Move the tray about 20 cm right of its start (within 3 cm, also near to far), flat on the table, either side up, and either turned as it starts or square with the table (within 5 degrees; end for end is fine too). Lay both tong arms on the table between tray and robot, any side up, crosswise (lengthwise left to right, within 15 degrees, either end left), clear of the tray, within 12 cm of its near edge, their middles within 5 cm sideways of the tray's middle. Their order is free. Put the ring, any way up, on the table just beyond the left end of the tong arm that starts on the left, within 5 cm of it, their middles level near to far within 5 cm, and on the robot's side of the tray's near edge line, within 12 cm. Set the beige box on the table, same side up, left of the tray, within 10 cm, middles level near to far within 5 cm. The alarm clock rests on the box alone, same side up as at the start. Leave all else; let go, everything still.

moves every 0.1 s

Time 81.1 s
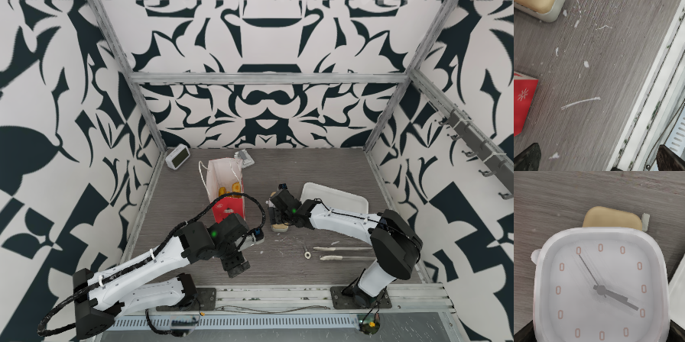C551 R530704361487583555597500523089 L493684309538591516540500408091

R502504499
R502504499
R502504499
R502504499
R502504499
R502504499
R502504499
R502503499
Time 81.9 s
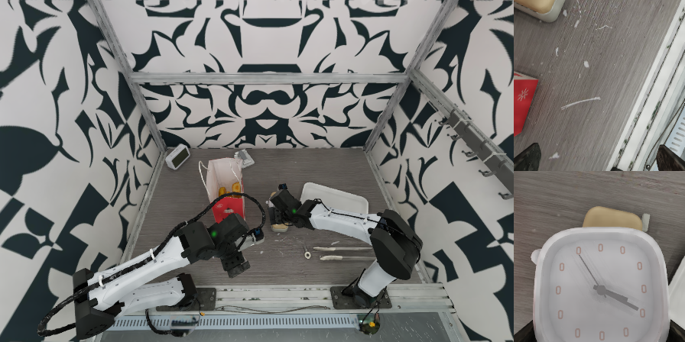C551 R530705361487583555597500523089 L493684309538591516540500408091

R502503499
R502503499499500498514
R502503499
R502503499
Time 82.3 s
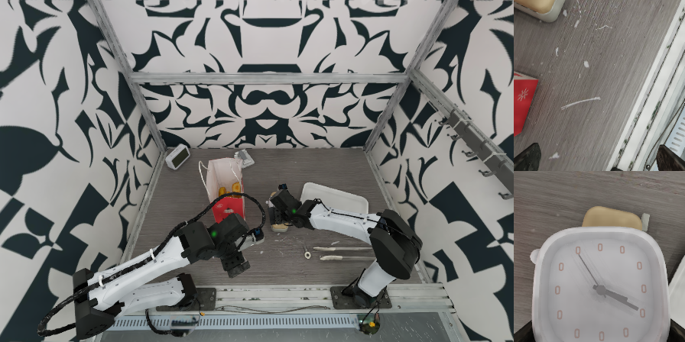C551 R531705361487583555597500523091 L493684309538591516540500408091

R502503498
R502502498
R502502498
R505495486
R508489474
R518469466
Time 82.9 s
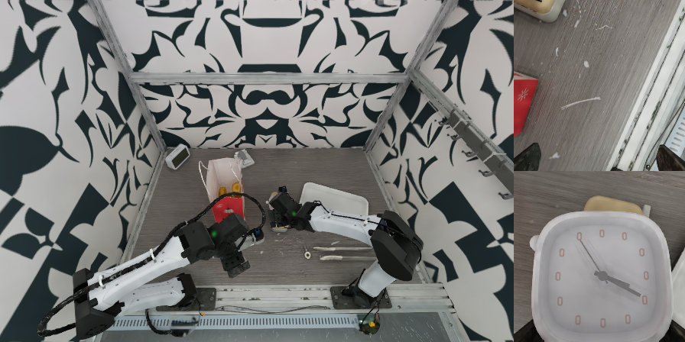C551 R531705357488583554597498524091 L493684309538591516540500408091

R527447466
R530443475
R529451480
R518472486498501498500
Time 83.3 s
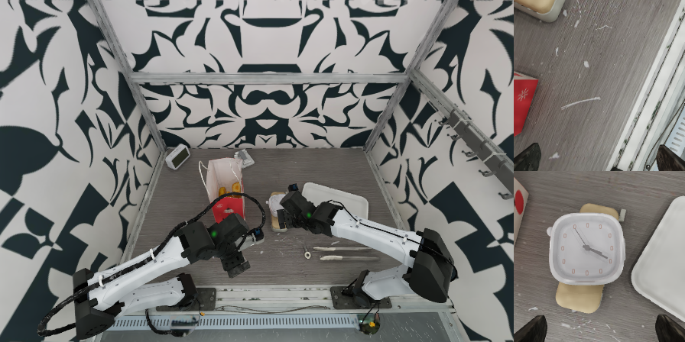C551 R538689351486582556597500524091 L493684309538591516540500408091

R512487491497501498500
R508494494498501498500
R505494496
R503492498
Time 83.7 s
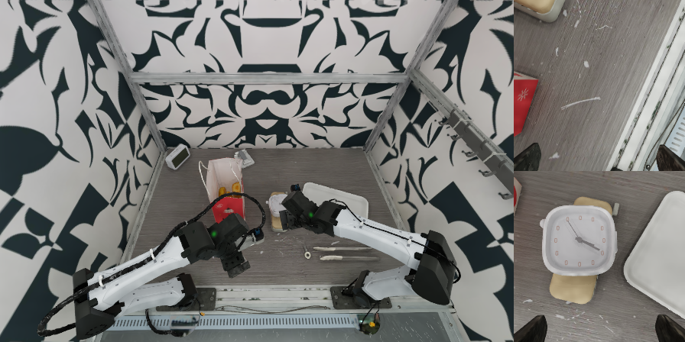C551 R540689349489583555597498524091 L493684309538591516540500408091

R502492498
R502492498
R501491498
R501491499
R501491498
R501491499
R501491499
R501491499
R501491499
R501491499
R500491499
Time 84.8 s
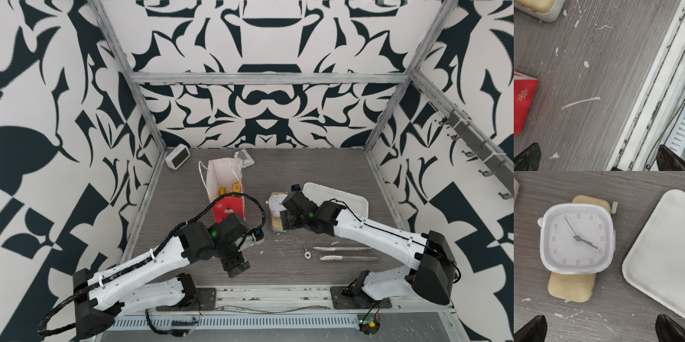C551 R540688349489583554597497523091 L493684309538591516540500408091

R500492499
R500495499
R500498499
hold
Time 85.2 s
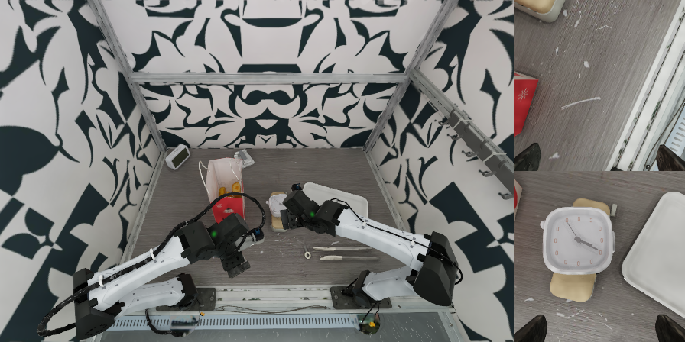C551 R541687349489583555597498523091 L493684309538591516540500408091

hold
hold
hold
hold
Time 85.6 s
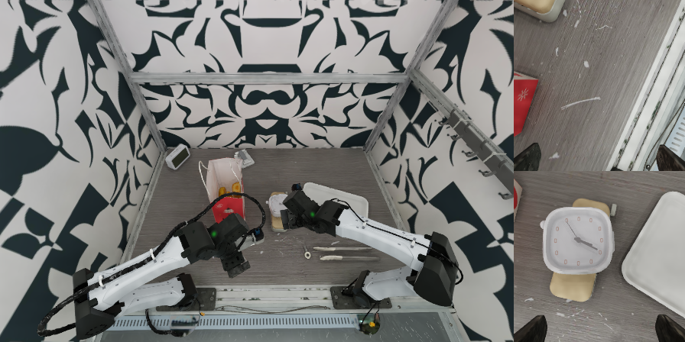C551 R541687349489583555597498523091 L493684309538591516540500408091

hold
hold
hold
hold
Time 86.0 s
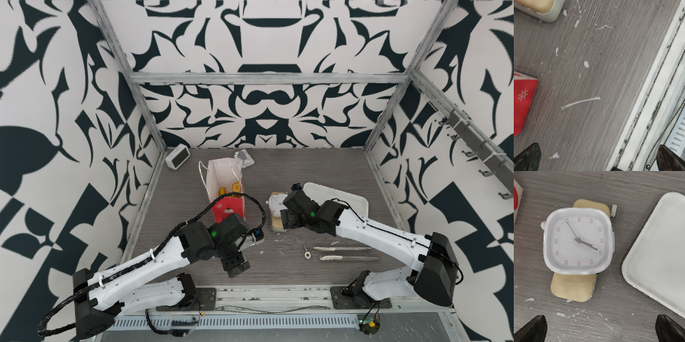C551 R541687349489583555597498523091 L493684309538591516540500408091

hold
hold
hold
hold
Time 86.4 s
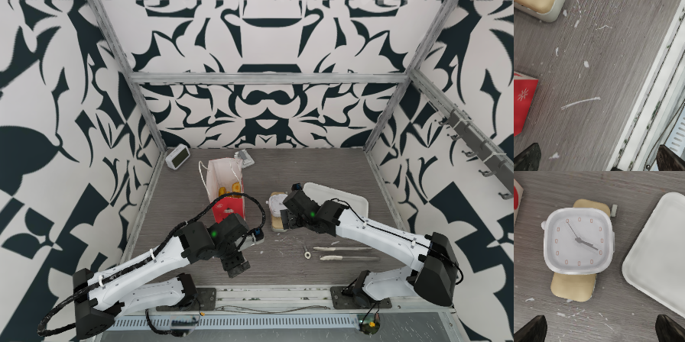C551 R540687349488583555597498523091 L493684309538591516540500408091

done
